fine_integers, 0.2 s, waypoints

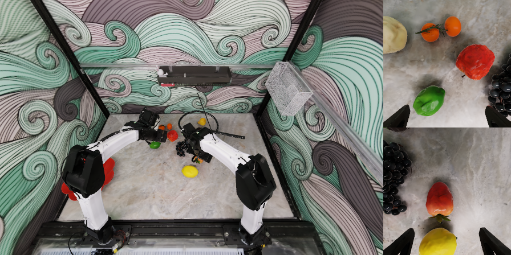R 339 -114 109, 28 -13 -95, -47 -88 -2, 84. L 460 133 107, 49 -14 -86, -18 -98 6, 94. Camera -57 -62 799, 65 0 -76, 0 -100 0
33934,-11377,10949,29571,-7479,4773,8413,46008,13293,10674,29270,-2362,7815,9380

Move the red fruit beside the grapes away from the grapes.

32766,-9958,11231,29290,-8148,3207,8284,46704,8661,10283,29603,-3339,5126,9380
